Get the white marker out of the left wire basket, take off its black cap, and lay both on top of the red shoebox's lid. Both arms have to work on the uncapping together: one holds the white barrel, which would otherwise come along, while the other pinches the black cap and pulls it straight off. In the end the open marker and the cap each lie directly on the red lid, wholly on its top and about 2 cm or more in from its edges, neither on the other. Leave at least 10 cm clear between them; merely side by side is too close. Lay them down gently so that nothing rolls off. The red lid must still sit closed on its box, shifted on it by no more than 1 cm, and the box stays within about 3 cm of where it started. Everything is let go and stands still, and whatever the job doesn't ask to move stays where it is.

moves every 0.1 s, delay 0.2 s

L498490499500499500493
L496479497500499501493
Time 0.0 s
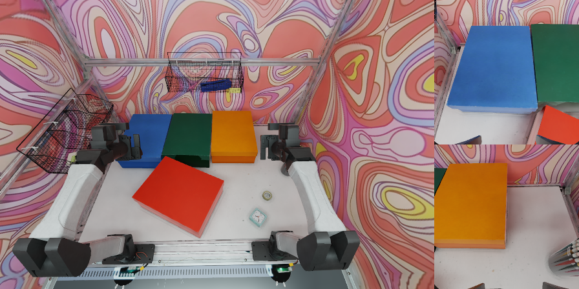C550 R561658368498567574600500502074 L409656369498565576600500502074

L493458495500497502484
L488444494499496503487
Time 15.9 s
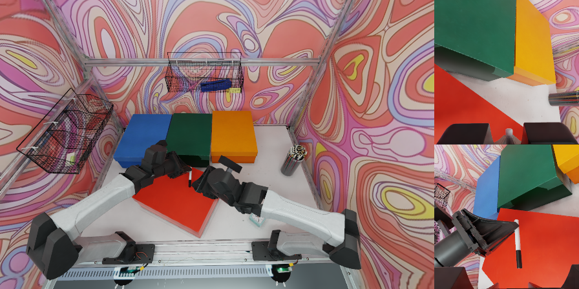C550 R480656329444549566567574502034 L472669355552559562573431504007

R492523510498499495500 L505491499502501498493
R492519510499498496500 L504491500502501498493
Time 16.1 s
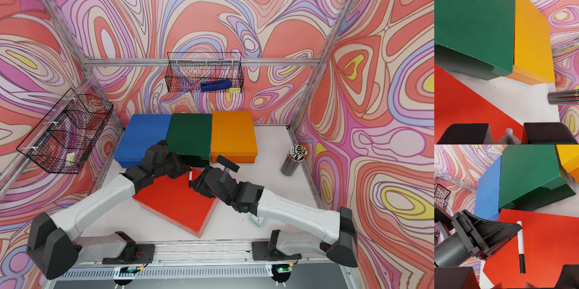C550 R477659332445550566568573501033 L473669355553559562572431504007

R492518510499498497500 L504491500
R493517509499498497500 L503491501
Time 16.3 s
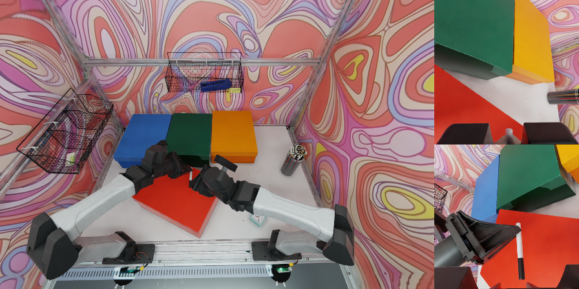C550 R476660333445550566568573502033 L473669355553558561572431503007

R495515505498498497500 L503491501
R495516505498498496500 L503491501
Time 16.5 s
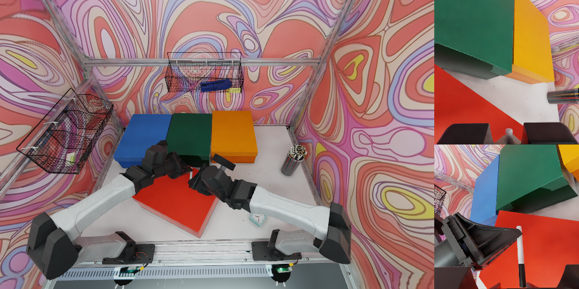C550 R475661335445550567568573502033 L473669355553558561572431503007

R495515505498499497500 L503491501
R494513506 L503491501
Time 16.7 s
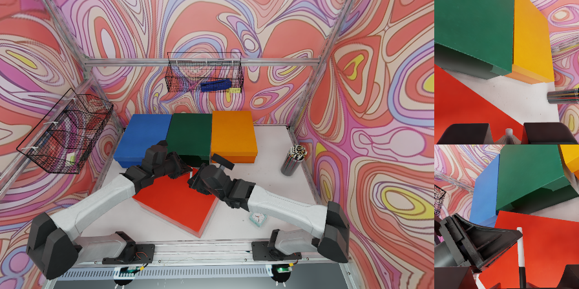C550 R474663335445551566569572502033 L473669355553558561572431503007

R494511507 L503491501
R495510505 L503492500
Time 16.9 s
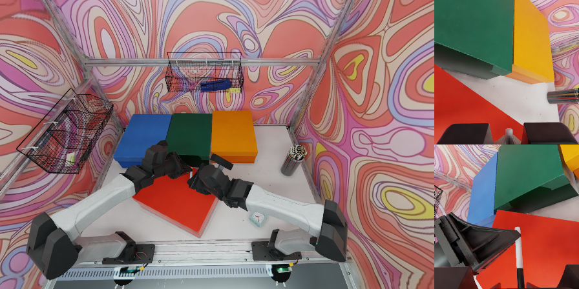C550 R474664336445551566569572502033 L473669355553558561572431503007

R497508503 L502492500
R498506502 L502492501
